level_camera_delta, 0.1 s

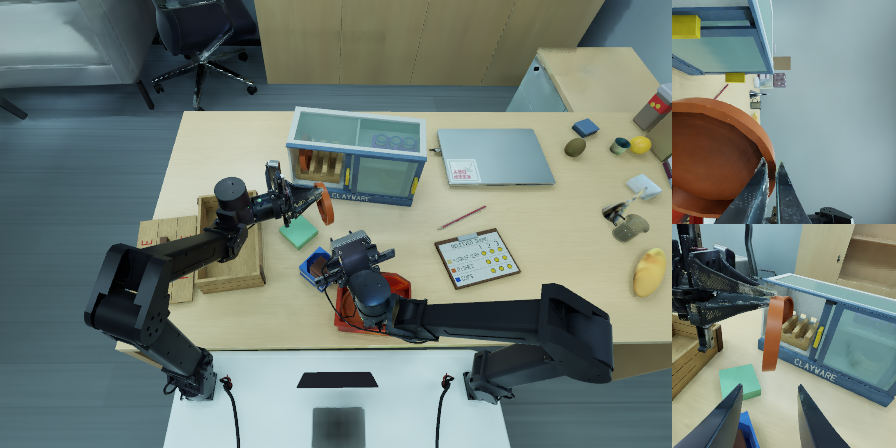R 28 677 375, -33 14 93, 93 -13 34, 40. L -27 644 473, 94 1 35, 0 -100 2, 7. Camera 866, 2 85 52, 100 -2 0

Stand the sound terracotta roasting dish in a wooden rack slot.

R498501504499500502499 L500500500500500500493
